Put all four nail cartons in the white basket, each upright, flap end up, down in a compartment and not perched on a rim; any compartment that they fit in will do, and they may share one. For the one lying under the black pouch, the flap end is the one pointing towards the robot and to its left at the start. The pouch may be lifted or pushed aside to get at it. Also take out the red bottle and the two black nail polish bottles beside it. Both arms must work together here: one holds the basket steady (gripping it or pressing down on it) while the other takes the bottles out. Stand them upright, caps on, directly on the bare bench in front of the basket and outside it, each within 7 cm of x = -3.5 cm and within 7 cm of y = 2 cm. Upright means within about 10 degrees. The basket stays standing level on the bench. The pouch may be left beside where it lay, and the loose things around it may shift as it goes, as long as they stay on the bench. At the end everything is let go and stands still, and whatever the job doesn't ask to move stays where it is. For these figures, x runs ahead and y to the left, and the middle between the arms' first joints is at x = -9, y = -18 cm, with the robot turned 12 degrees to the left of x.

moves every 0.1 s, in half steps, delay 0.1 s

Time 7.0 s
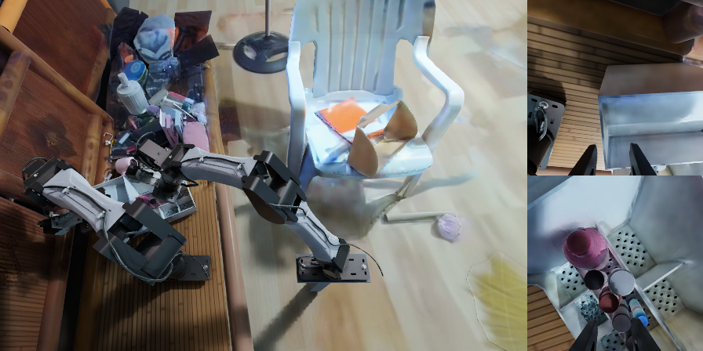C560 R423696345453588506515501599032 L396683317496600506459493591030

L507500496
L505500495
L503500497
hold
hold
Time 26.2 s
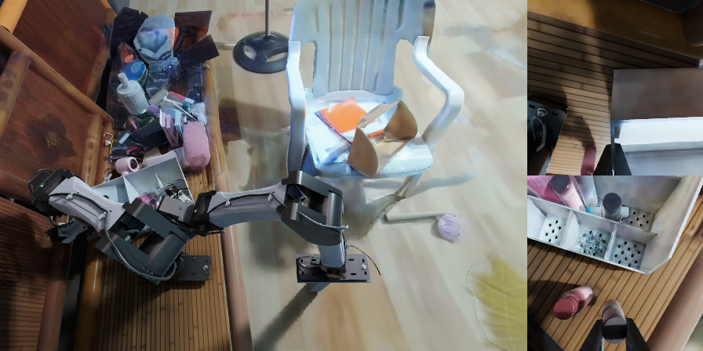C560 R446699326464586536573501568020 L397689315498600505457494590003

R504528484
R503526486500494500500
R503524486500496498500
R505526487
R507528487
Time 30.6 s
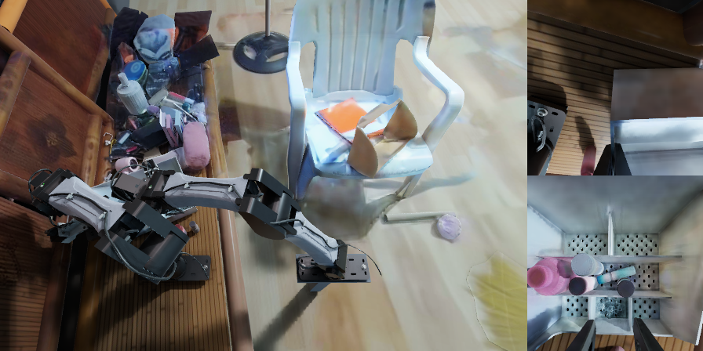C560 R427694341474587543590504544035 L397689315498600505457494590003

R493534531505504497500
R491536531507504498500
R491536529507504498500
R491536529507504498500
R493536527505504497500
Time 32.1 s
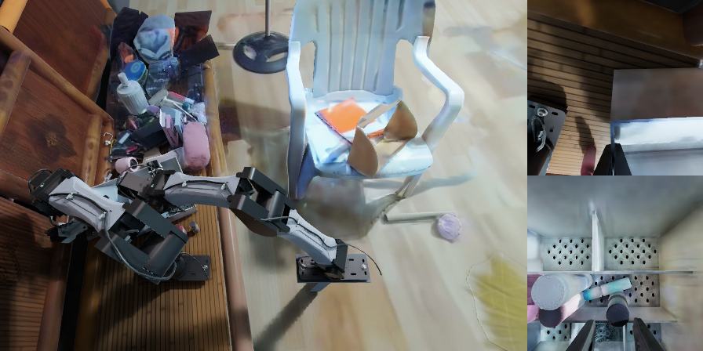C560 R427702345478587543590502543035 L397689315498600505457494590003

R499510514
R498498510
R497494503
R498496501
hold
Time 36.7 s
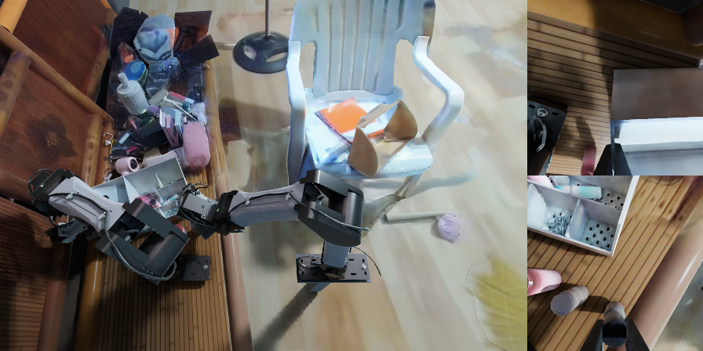C560 R457703329464586537572500569019 L397689315498600505457494590003

R497522489
R497518489496496501500
R495512488
R492506490
R492504490
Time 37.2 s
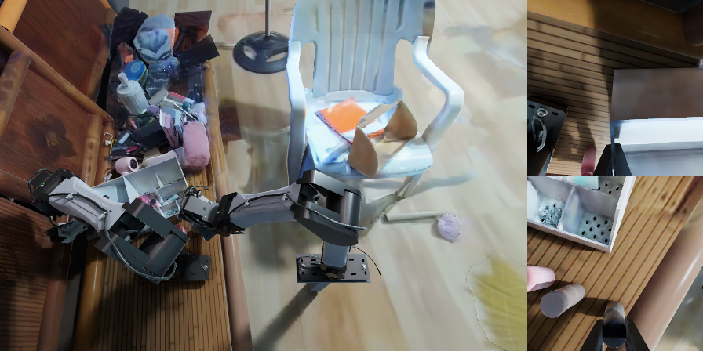C560 R458705329465586537572499569019 L397689315498600505457494590003

R492504490
R494506490
R494506490
R498504491
R498504493
R501504496
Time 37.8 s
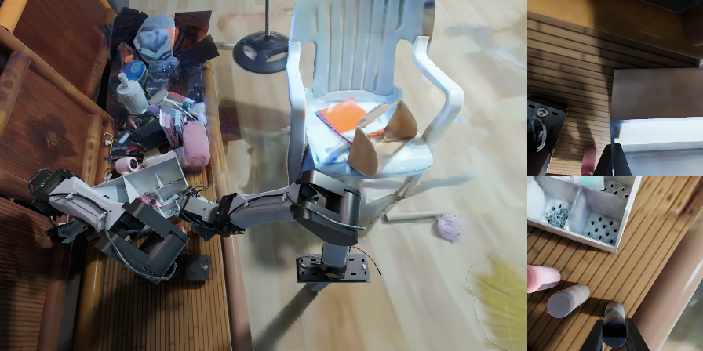C560 R457705328463586536571501570019 L397689315498600505457494590003

R502504499
R502504499
R504504499
R504502499
R504502499
R504502499
R504502499
R504502499
R504502499
R504502499500500498516
R504502499500500498516
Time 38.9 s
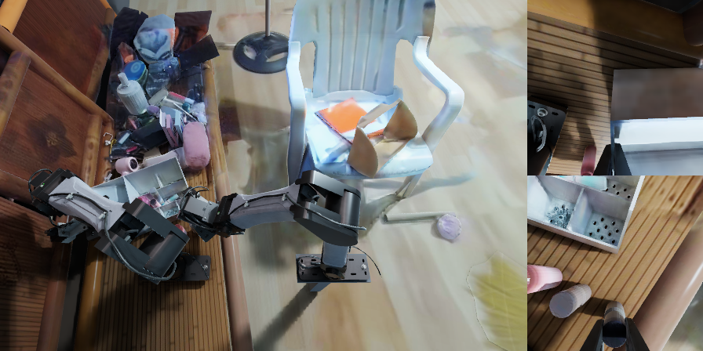C560 R457706328463586535571501571022 L397689315498600505457494590003

R502502499500500498511
R498496501
R498496501
R497494503
R500464500502496507500
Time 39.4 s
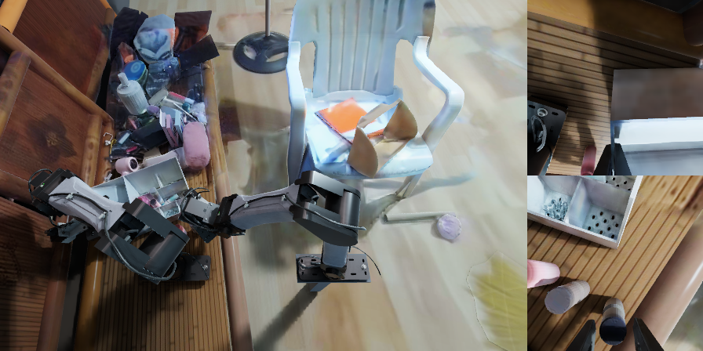C560 R458707327464587535570501571035 L397689315498600505457494590003

R501434494503492513500
R493408496505482514500
R484390500505472514500
R475420510504464501500
R467450519502456490500
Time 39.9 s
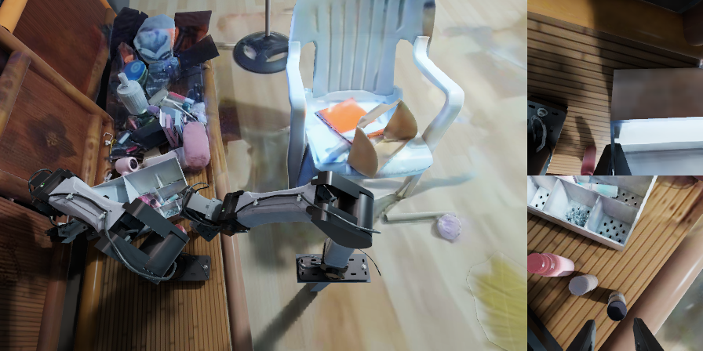C560 R457698326459585532563501577035 L397689315498600505457494590003

R464464528502452482500
R462478530503448478500
R460480527503446478500
R461476526505444481500
R461478526506444483494
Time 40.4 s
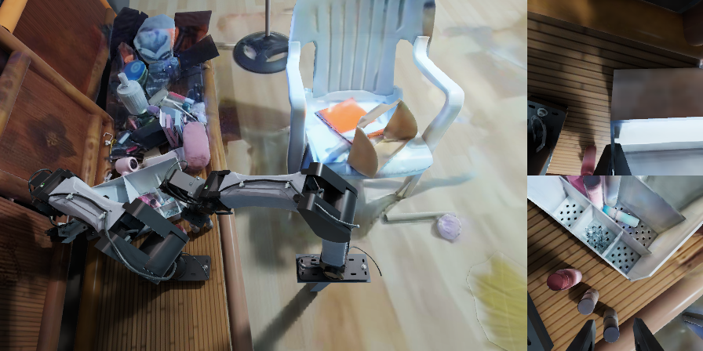C560 R449692332461589523539494592035 L397689315498600505457494590003

R461480526508442485494
R463488526508442485488
R462490528509442488488
R465496526509442490489
R469498525509442490495
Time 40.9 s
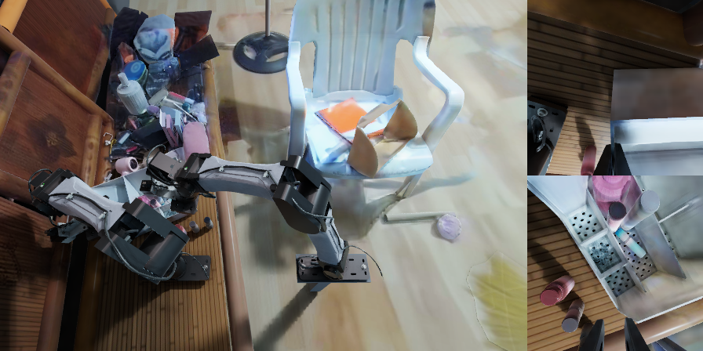C560 R440691337464592515505486599018 L397689315498600505457494590003

R469500525509442490500
R467500525509442490500
R464500528508446494500
R462500530509450496500
R464506528507460498500
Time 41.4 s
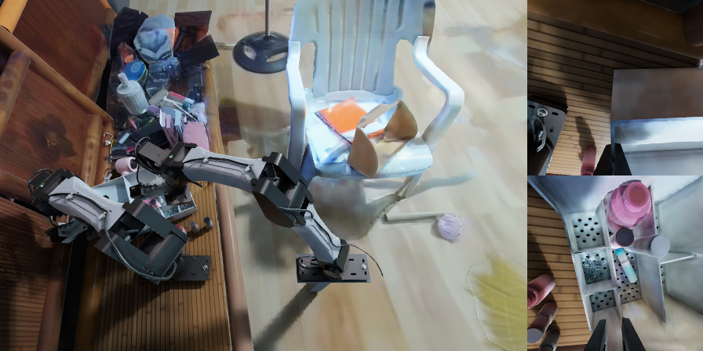C560 R432692342466594509471480593015 L397689315498600505457494590003

R465510526506466499500
R468522523504476501500
R472530522501482502500
R481522518499490504500
R484520517499494504500
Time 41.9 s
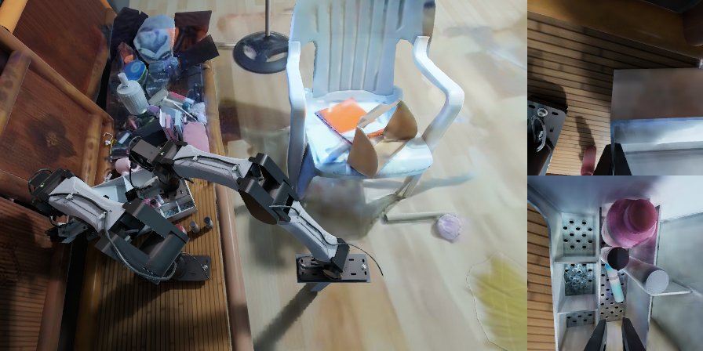C560 R426699346468595507453478585015 L397689315498600505457494590003

R482514516498498508500
R480516516498500508500
R480516516498500508500
R484516515498500508500
R484514515498500508500
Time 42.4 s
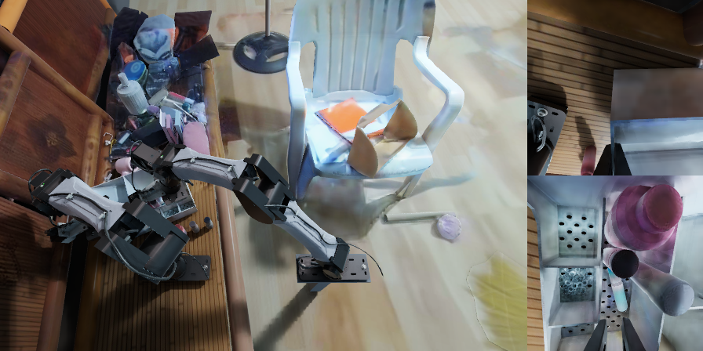C560 R426703346469595506452479585015 L397689315498600505457494590003

R487514513498502508500
R489520512497502505500
R493526511
R496524509
R496518509
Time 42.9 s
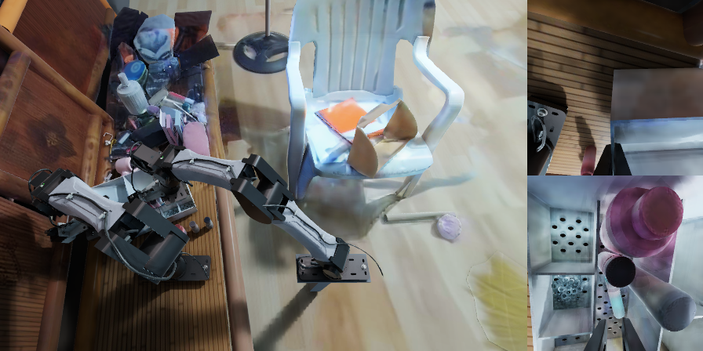C560 R424704347468595507452478585015 L397689315498600505457494590003

R495512511
R494512509
R496512509
R496512509
R498510508
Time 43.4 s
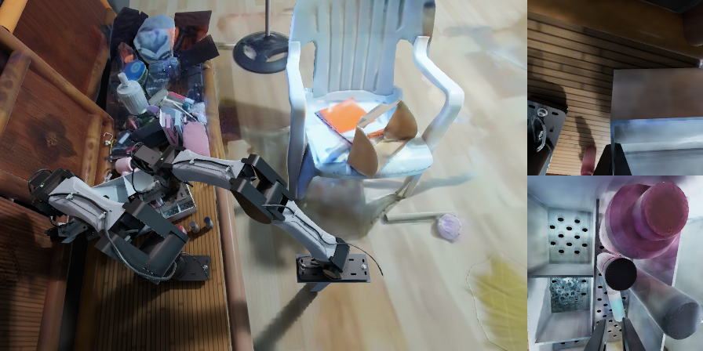C560 R424705347468594507452478585015 L397689315498600505457494590003

R497506503
hold
hold
hold
hold
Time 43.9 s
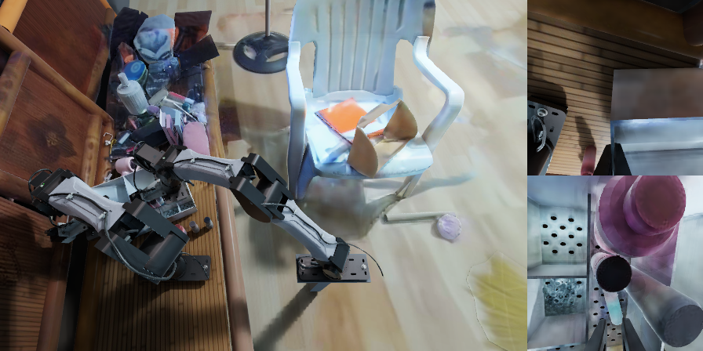C560 R424706348467594506453478585015 L397689315498600505457494590003

hold
R498508501
R495516503500502498500
R493522502
R493522504
R491510504
R491504504
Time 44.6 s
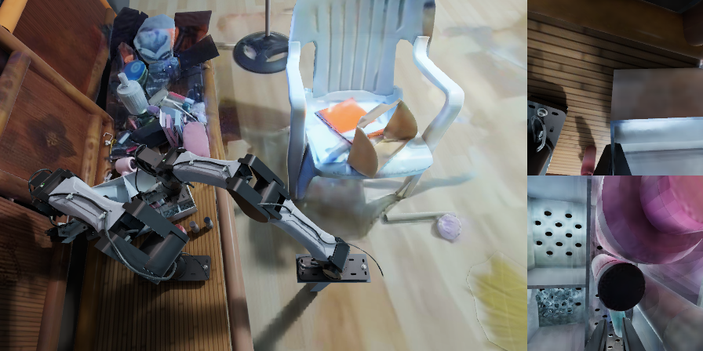C560 R424711348468595505452480586015 L397689315498600505457494590003

R493504504
R495508505
R495510505
R497512503
R497512503500502498500
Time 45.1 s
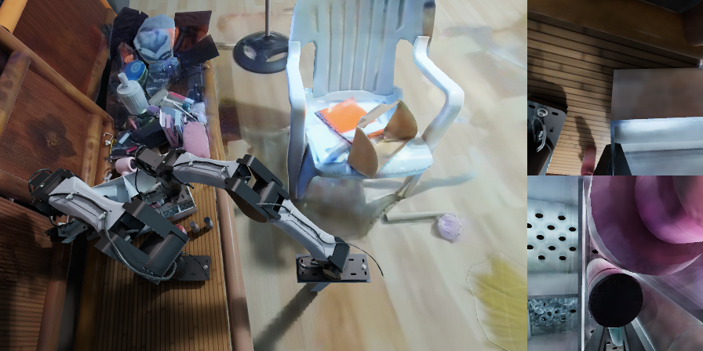C560 R423712349467594505453479585015 L397689315498600505457494590003

R500508502
R500506502
R500506502
R502506500
R501506502
R501506502
R502506500
R502506500
R501506502
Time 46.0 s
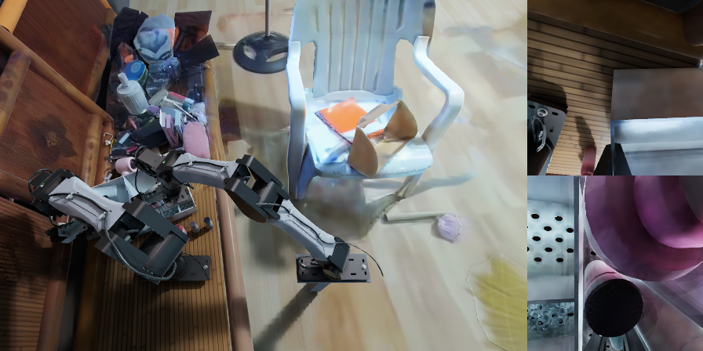C560 R422713349467594505453479586015 L397689315498600505457494590003

R501506502
R501506502
R502504500
R501504502
R501506502
R501508502
R501508502
R503510503
R503510503502500499495
R501510502502500499495
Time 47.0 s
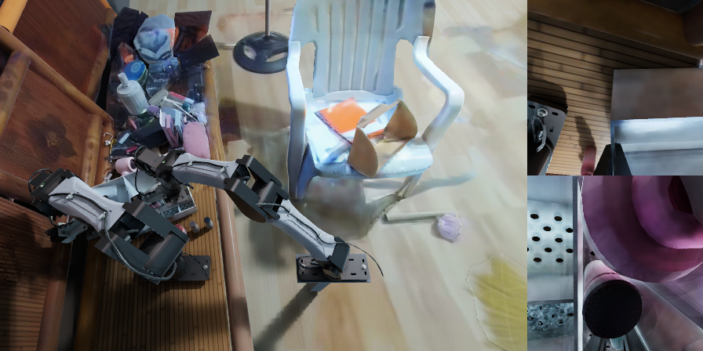C560 R422713349468594505453479586014 L397689315498600505457494590003

R501508502502500499495
R501508502502500499495
R503508503502500499495
R503508503502500499509
R503508503
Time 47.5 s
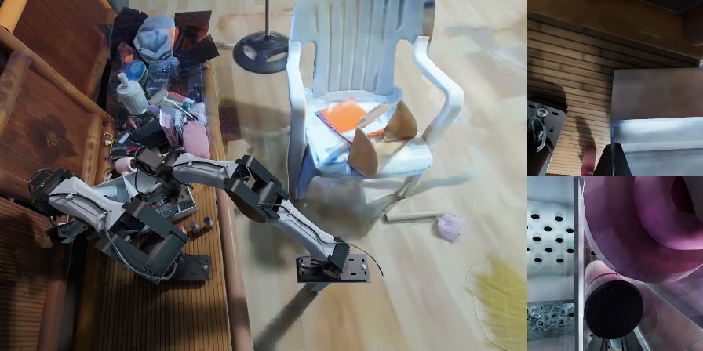C560 R422713349468595505453479586013 L397689315498600505457494590003

R501508502
R501508502
R501508502
R501508502
R501508502
R501508502
R501508502
R501508502
R503508503
R503508503
R501508502
R500480502503500503500
R497450503504500507500
R495438505506500510500
R491426504505500512500
R493434502506500510500
R498442501504500507500
R502448499503500505500
R507452498501502502500
R509454498
R514458495502502500500
R516460494500502498500
R516454494
R518446494
R516446494
R516446494
R515446496
R515446496
R515446496
R516446494
R516448494
R508448494
R499456494501498506500
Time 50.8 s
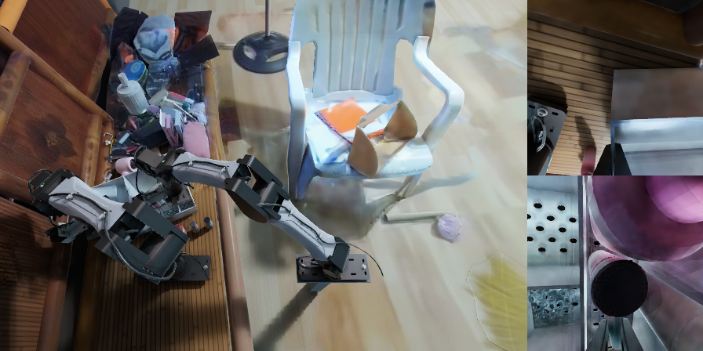C560 R425711349471596506453480586013 L397689315498600505457494590003

R492470498500498508500
R488484499500498508500
R490498500
R490502500
R490502500
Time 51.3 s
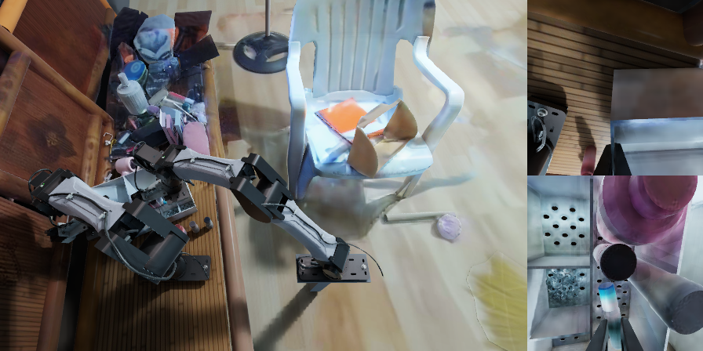C560 R426706348470595507454479586013 L397689315498600505457494590003

R490502498
R490502498
R492502498
R496504501
R500504500
R500506500
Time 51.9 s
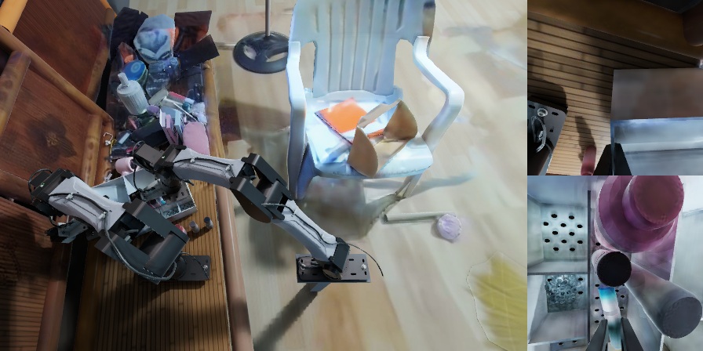C560 R424706348468595506454479586013 L397689315498600505457494590003

R502506499
R502504500
R502504500
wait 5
R507494498
R513484497499498496500
R514474495499498498500
R514462493496496499500
R513440487494496507500 L500500500500500500525
R512420484491494512500 L500500500500500500525
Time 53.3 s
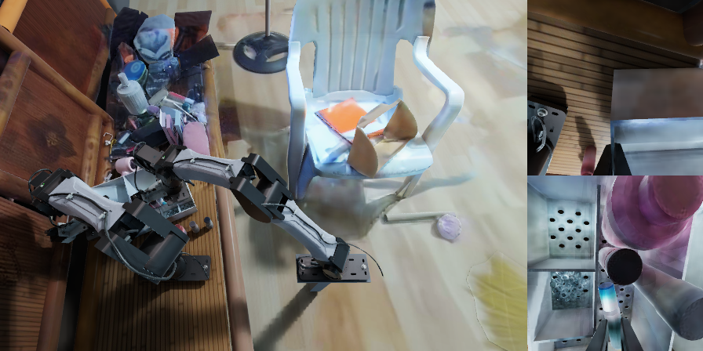C560 R426706347470595504452481586012 L397689315498600506457494590012

R512400482489494520500 L502472499498504500515
R517400481485494521500 L507444496497506497500
R513418480481492520500 L502422500501512502500
R505432481478490522500 L500416502503520505500
R497444479476490523500 L506436501505532505500
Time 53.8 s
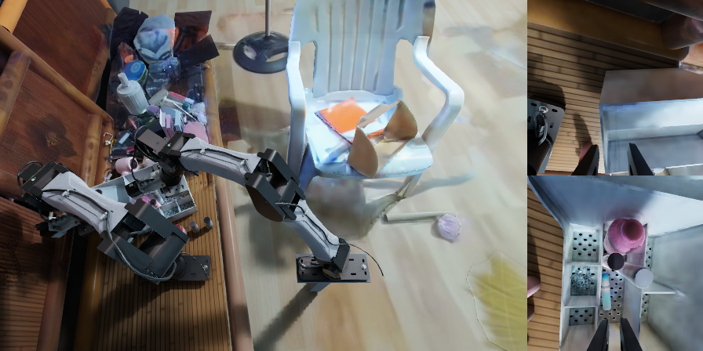C560 R425689344456590496451480585012 L394679317492599509460489591027

R490444481475490527500 L508448502506540508500
R482442481474488531500 L507458504508546510500
R475438486475488535500 L504458507513550515500
R468436488477488538500 L502456511516554520500
R464432489476488539500 L502458511517556523500
